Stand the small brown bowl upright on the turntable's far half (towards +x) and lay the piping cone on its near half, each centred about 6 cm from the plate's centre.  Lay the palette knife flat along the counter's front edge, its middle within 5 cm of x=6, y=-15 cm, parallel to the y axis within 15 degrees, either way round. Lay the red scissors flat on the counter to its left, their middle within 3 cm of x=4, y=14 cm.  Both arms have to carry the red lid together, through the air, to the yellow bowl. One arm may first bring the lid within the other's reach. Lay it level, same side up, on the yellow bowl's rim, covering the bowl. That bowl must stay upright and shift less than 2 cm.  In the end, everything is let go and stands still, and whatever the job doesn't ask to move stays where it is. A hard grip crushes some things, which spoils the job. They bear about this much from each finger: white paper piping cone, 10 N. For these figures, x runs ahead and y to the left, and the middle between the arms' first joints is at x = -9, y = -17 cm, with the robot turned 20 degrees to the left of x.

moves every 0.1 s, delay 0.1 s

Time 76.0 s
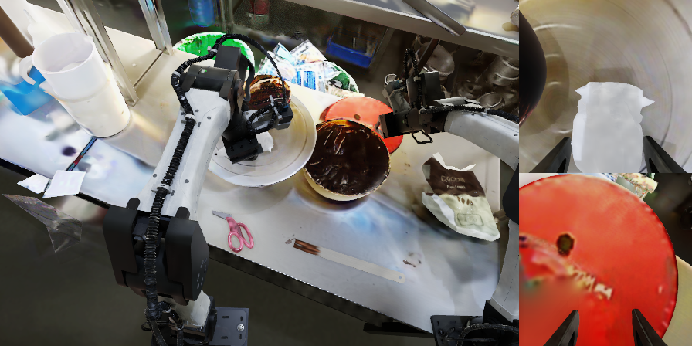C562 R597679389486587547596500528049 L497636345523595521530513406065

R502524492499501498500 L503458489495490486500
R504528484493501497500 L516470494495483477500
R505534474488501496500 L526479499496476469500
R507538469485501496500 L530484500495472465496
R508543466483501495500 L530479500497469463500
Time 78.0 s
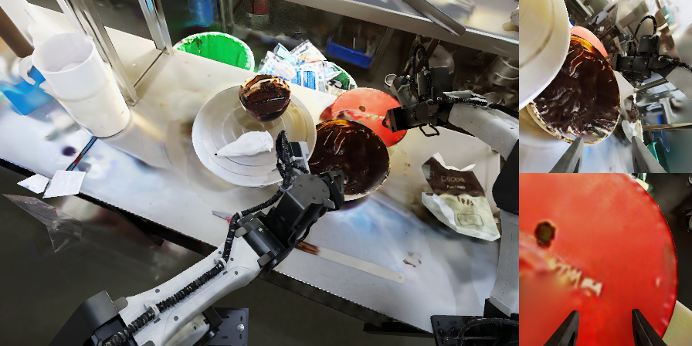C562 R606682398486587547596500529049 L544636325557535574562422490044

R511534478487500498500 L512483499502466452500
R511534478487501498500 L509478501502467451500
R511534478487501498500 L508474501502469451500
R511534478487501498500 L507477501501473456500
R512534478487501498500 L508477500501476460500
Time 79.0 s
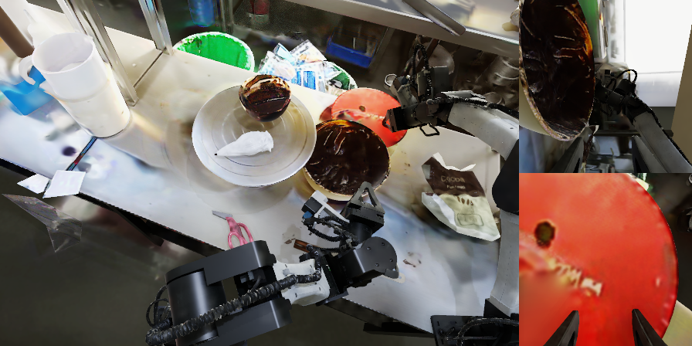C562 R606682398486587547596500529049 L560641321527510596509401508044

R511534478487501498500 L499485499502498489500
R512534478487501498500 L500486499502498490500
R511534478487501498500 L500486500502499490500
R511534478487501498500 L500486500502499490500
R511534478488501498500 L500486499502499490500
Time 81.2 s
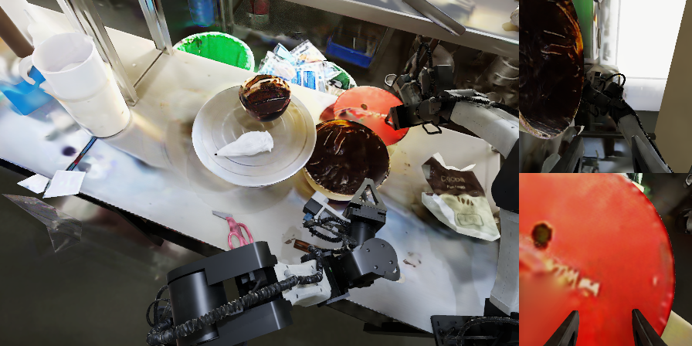C562 R609682400486586548596500528049 L560637321527505596499400505044

R509529483490500499500
R509529483490500499500
R508528484491500499500
R501497496499500500500
R493467507507499501500
R491456503505499503500
R489444499503498506500
R495451512504501517511
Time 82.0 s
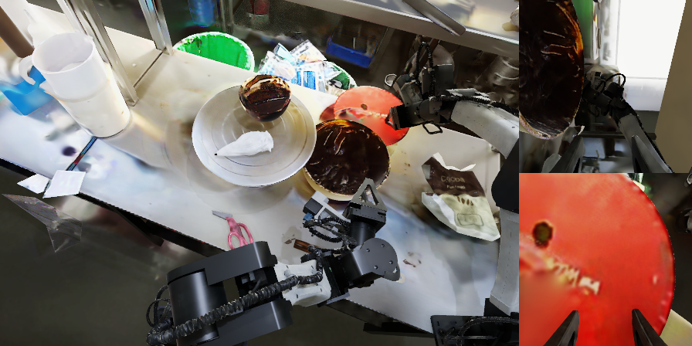C562 R609680400485587547596501529049 L560637321527505596499400505044

R498463525505503528511
R503468540510504537519
R507476547512504542514
R502478544512503544520
R494468545515502544514
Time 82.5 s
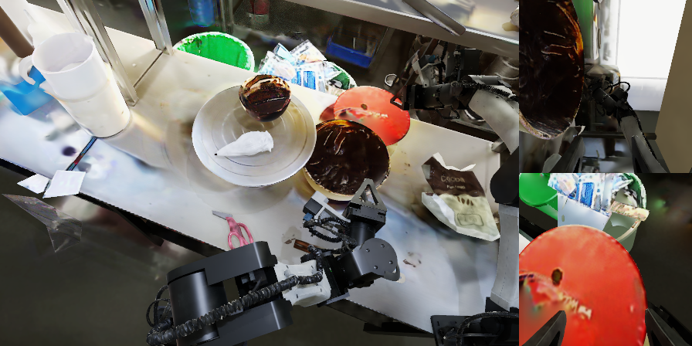C562 R613673412464576554593529522076 L560637321527505596499400505044

R488457540517499543514
R487452536518498543507
R487462525515496542505
R490474517512495541500
R495481511510496536500
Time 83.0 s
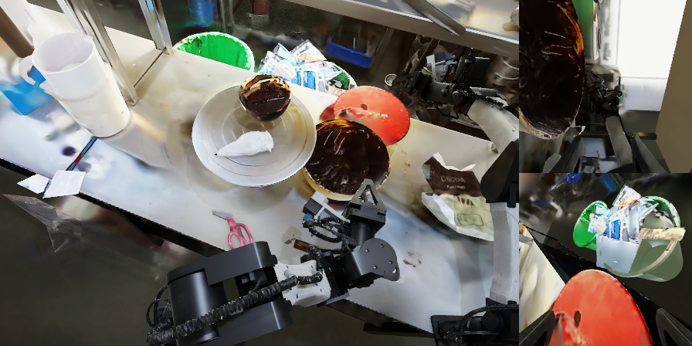C562 R614671425438546564570569519094 L560638321527505596500400505044

R497487507508496531500
R496487504508496521500
R494484503508496512500
R493480502508496506500
R494478501508496503500
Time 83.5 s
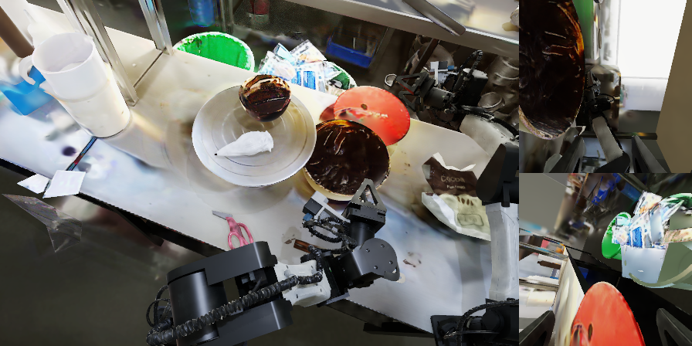C562 R615673428429525566547586519094 L560638321527505596500400505044

R495481500507496502500
R495483500507496502500
R495483500507496502500
R495483500507496501500
R495483500507496501500
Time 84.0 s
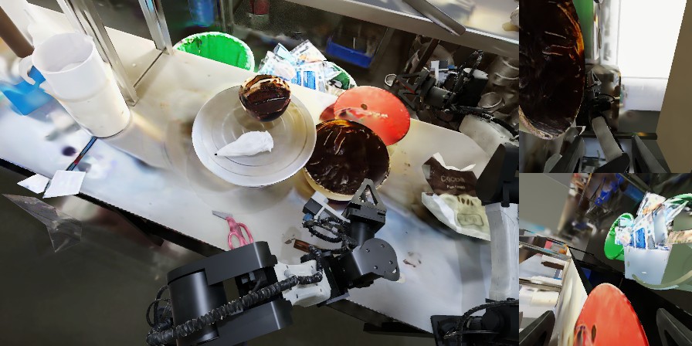C562 R614672428428523566546587520094 L560638321527505596500400505044

R496484500506497500500
R497486501505498500500
R498489501503499500500
R499491501
R500494501
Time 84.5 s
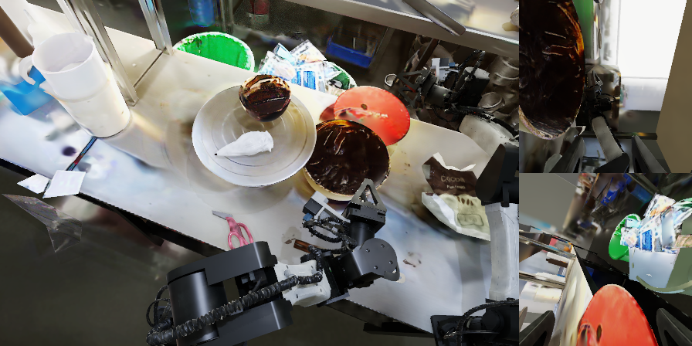C562 R613669428426519565544586525094 L560638321527505596500400505044

R500496500
R500497500
R500498500
R500498500
R500498500
R500498500
R500498500
R500498500
R500498500
R500498500
R500498500
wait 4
R497508499501498500500
R495517498502497500500
R490524494502493499500
R487531489502490499500
R485535482499486500500
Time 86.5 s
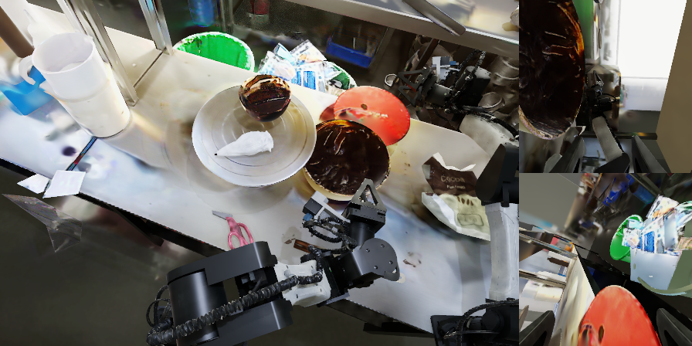C562 R613668428425518563544585528094 L560638321527505596500400505044

R483539477495483501500
R483537477494484501500
R485534480494486501500
R489529485496490501500
R491527489496493501500
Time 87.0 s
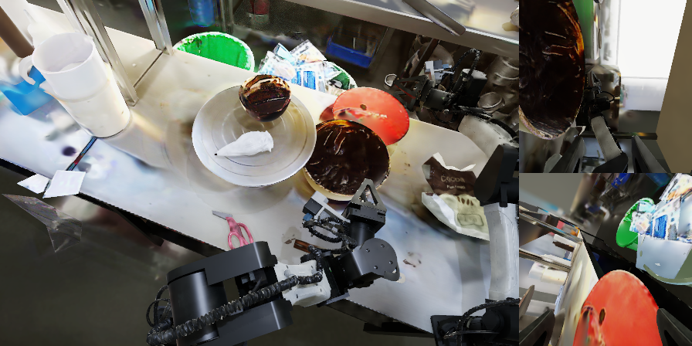C562 R609671423417518553540585533094 L560638321527505596500400505044

R497527495497497500500
R501525500498500500500
R501526500
R501526500
R500526500
R500526500
R500525500
R500525500
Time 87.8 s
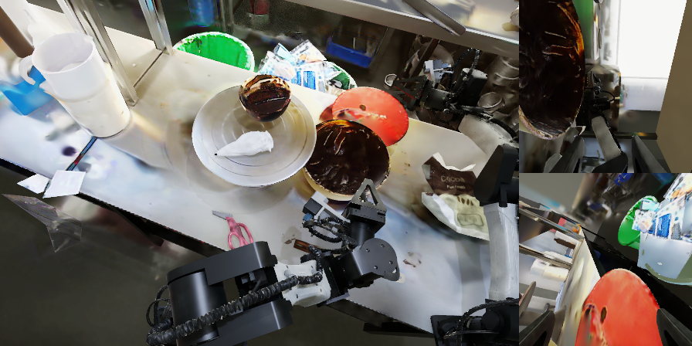C562 R609671423416517552539585535094 L560638321527505596500400505044

R500524499497500500500
R499519498
R500509499
hold
R500498500
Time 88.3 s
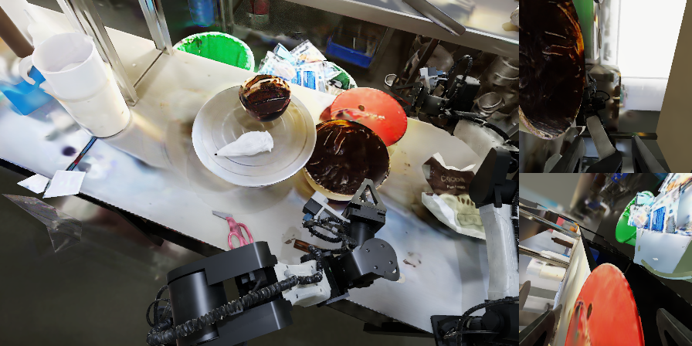C562 R609677422416519551539586532094 L560638321527505596500400505044

R500498500
R500498500
R500498500
R500498500
R500498500
R500498500
R500498500
R500498500
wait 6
R502499498501499499500
R503499496502497499500
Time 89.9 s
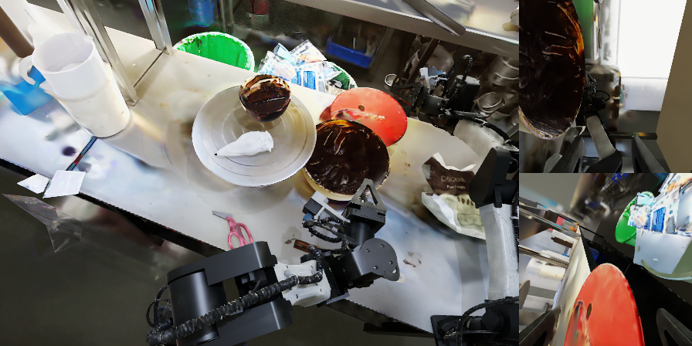C562 R609677422416519551540586533094 L560638321527505596500400505043

R502500494504496498500
R499499493506494497500
R498498492506493497500
R497498490506492498500
R498496493505494499500
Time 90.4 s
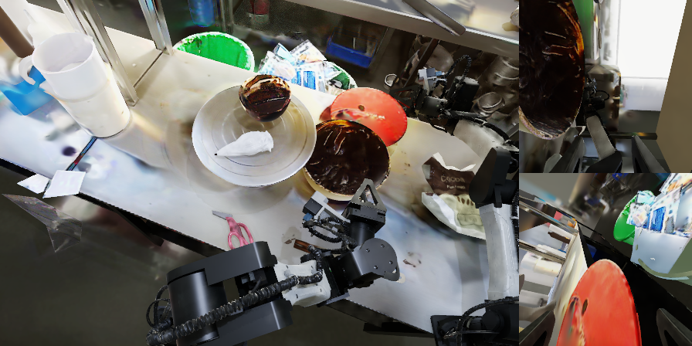C562 R608679421415521549542582538094 L560638321527505596500400505043

R498495495504496500500
R499495496503497500500
R499495497502497501500
R500491498503497501500
R500490498503497501500
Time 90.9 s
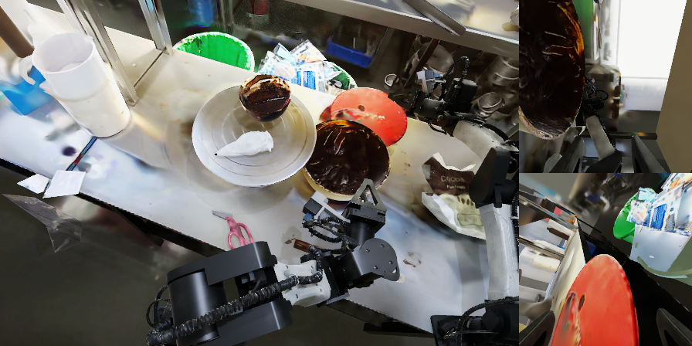C562 R608680420415521548542582540094 L560638321527505596500400505043

R500490498503497501500
R500491499503498501500
R501492500
R502493501
R502493502
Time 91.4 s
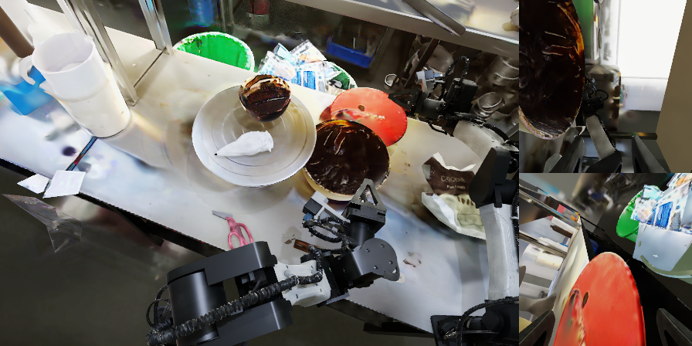C562 R608680419413519546540582541094 L560638321527505596500400505043

R501494502
R500494502
R499495502
R499496502
R499496501
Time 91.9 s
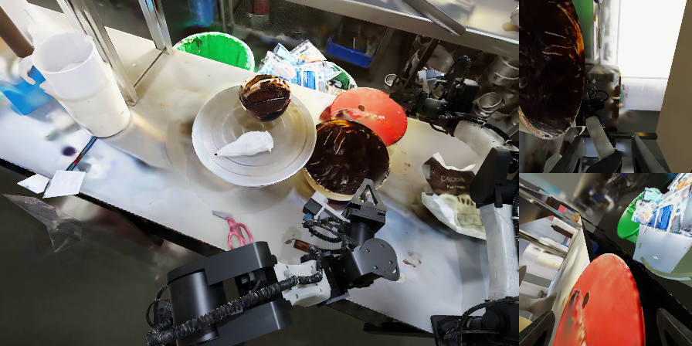C562 R608679419413519546540581543094 L560638321527505596500400505043

R499497501
R499498501
R500498501
R499498501
hold
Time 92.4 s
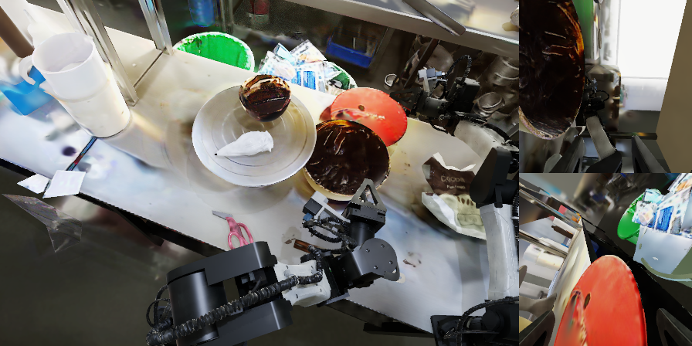C562 R608678420413518547540581543094 L560638321527505596500400505043

hold
hold
R500490500500500500493
R500478500500500500493
R501473501499501502484
R500471501497502504485
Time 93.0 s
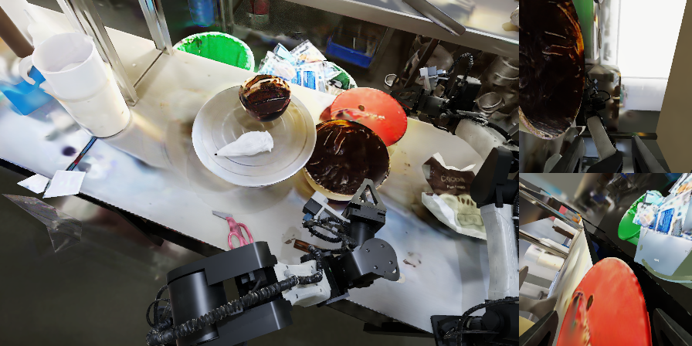C562 R608674420413517547540580544082 L560638321527505596500400505043

R500477500493502507484
R501485499490502509484
R501494499487503511484
R501498498484503512484
R502497498484502512484
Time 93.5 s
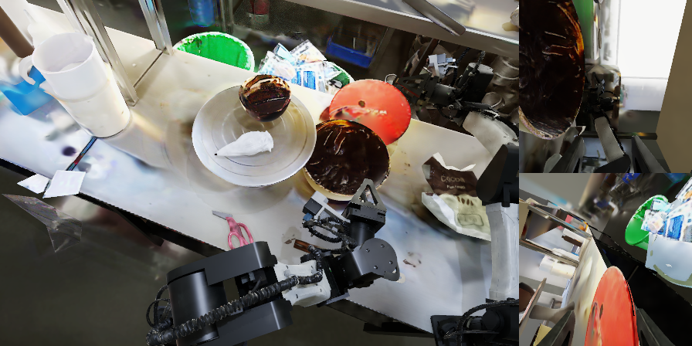C562 R608664421414514549533588535051 L560638321527505596500400505043

R503494499486502512484
R503493499489502510484
R503493499491502509484
R503505498492501506484
R503517498493501503487
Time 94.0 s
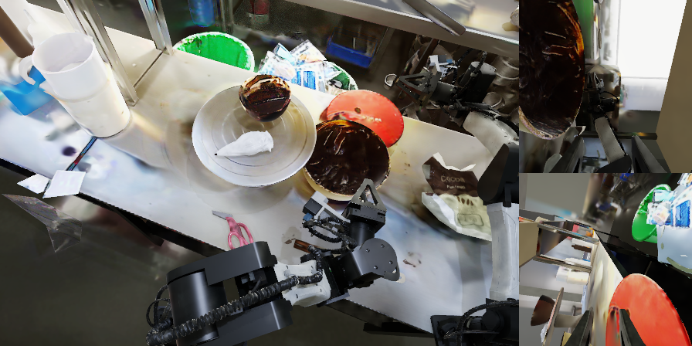C562 R608661422414511549524595522020 L560638321527505596500400505043

R503526498494500501488
R503531498494500501490
R503530498494500501493
R503530498494500501500
R503530498494500501500
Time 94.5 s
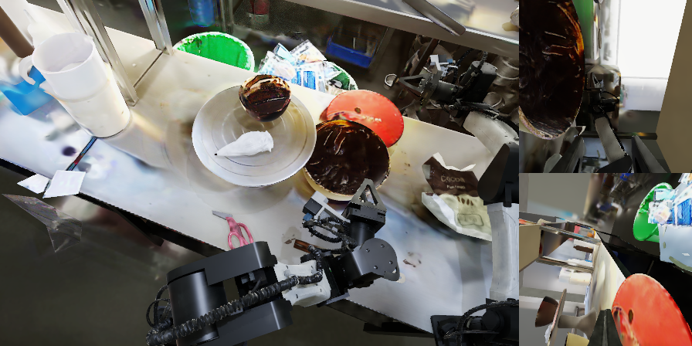C562 R608661422414511549524595521000 L560638321527505596500400505043

R503530498494500501500
R503530498494500501500
R503529498494500501500
R503527498494501501500
R502519498496501500500
R500508499
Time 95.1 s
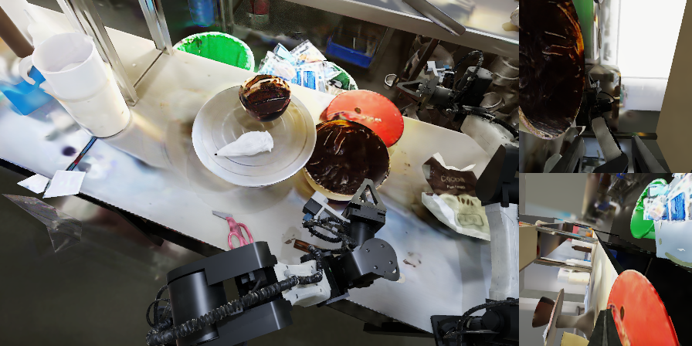C562 R609666421414512549523596517000 L560638321527505596500400505043

R499504499
R499504499
R499504499
hold
R500497501
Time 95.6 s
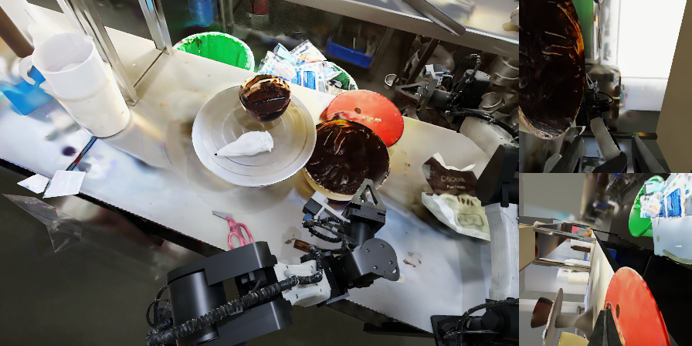C562 R609669421414513549523596515000 L560638321527505596500400505043

R500496501
R500495501
R500495501
R500495502
R500494502
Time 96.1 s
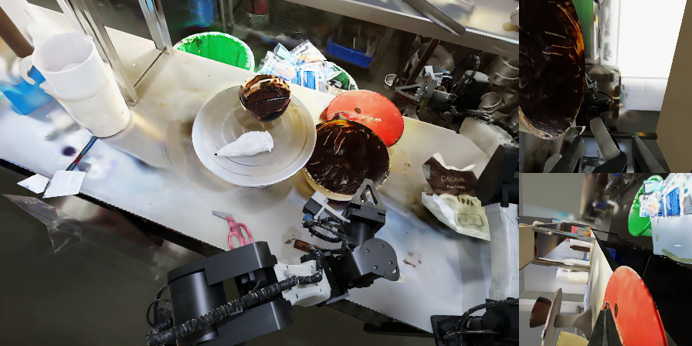C562 R609670420414513549523596515000 L560638321527505596500400505043

R500494502
R500494502
R500494502
R500494501
R500494501
R500495501
R492494496499503490500
R485494492496507481500
R478498479490509471505
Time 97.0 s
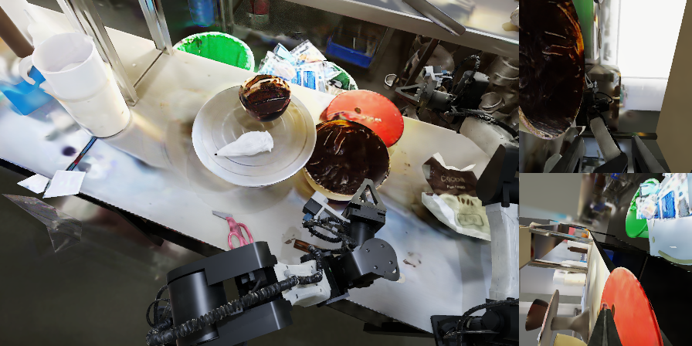C562 R610672420417520552530595511000 L560638321527505596500400505043

R469499471488507465505
R464503465487506465506
R465512463485506466506
R471520468486506475505
R475520475490505482505
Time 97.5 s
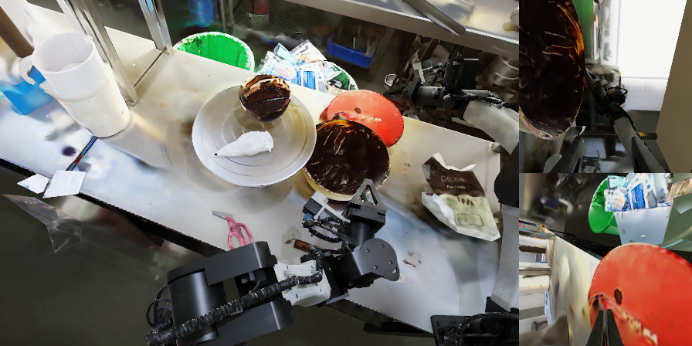C562 R595666410433552553562578502002 L560638321527505596500400505043

R483519484496504492505
R486514492501503499500
R494512498502502502500
R499508503502502502500
R501511502500502501500
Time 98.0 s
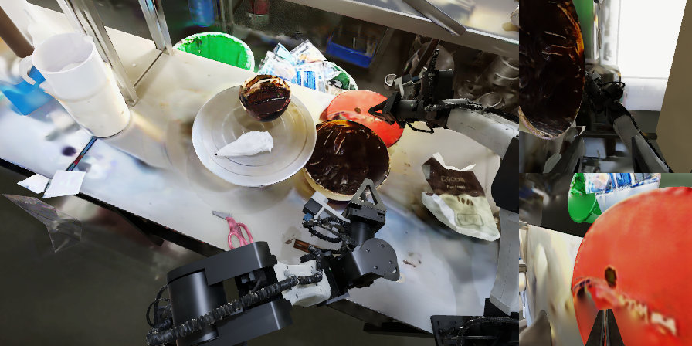C562 R588675403440562550570571496003 L560638321527505596500400505043

R502522496495503500500
R503535487489503499500
R505547480484503499500
R507542486486502499500
R510536492488502499500
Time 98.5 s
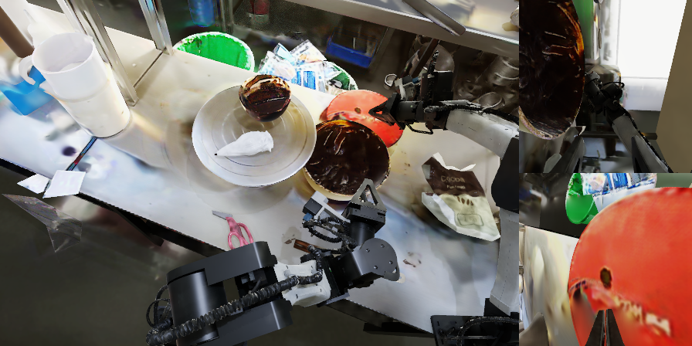C562 R589677402441564549571570493003 L560638321527505596500400505043

R510532497490500501500
R512526502492498503500
R514522507494498503500
R513522506494498504500
R509523504494498504500
